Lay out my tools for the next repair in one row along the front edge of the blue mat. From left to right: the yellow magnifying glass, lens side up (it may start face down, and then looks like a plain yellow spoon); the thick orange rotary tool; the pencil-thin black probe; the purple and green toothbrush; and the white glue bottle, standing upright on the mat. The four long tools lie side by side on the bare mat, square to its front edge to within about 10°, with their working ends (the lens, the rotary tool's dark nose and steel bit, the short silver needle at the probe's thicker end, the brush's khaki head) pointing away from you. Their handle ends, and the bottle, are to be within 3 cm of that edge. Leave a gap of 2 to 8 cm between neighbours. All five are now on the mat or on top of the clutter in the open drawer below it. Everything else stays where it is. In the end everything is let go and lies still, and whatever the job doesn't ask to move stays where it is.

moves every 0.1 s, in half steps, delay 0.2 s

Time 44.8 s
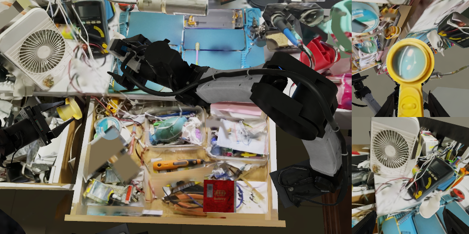C572 R445683351419530551549486586088 L414685315565545561457455578044

R513506608488538517500 L509498491
R510514583495524514500 L511498491
R501514546497512510500 L511498489
R495502526499506508500 L511498489
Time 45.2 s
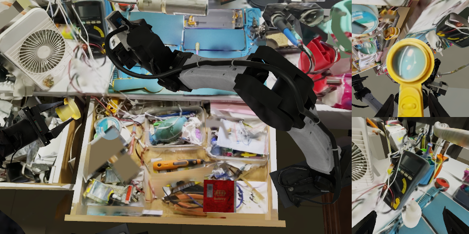C572 R444685368434533567571499570088 L414685315564545562457453578044

R493516493498500502500 L511498489
R491536469494496495500 L511498489
R496538476494496495500 L511498489
R498536478494498495500 L511498489
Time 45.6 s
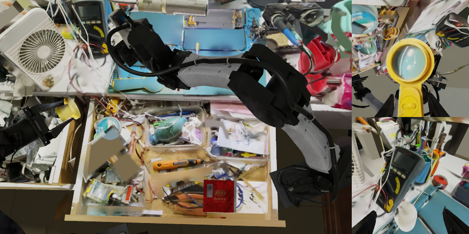C572 R444688370435534568573501568088 L414685315564545562457453578044

R501526490 L507496493
R504520496 L504494496
R504520498 L502494498
R504520498 L502494498
